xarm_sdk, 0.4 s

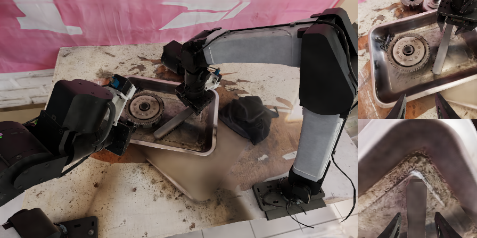R 305 -94 36, 4 -10 -99, -85 -52 2, 48. L 209 111 145, 57 -42 -71, -60 -80 -1, 40. Camera -34 60 541, 51 -17 -84, -19 -98 8
right.set_servo_cartesian([305.5, -94.3, 35.9, 178.8, -5.9, -58.5])
right.set_gripper_position(427)
left.set_servo_cartesian([209.0, 110.9, 144.9, -179.3, -45.1, -37.0])
left.set_gripper_position(358)

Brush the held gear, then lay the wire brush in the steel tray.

right.set_servo_cartesian([270.0, -120.4, 134.3, 179.9, -5.8, -58.7])
right.set_gripper_position(435)
left.set_servo_cartesian([208.9, 111.0, 144.8, -179.3, -45.1, -37.0])
left.set_gripper_position(359)
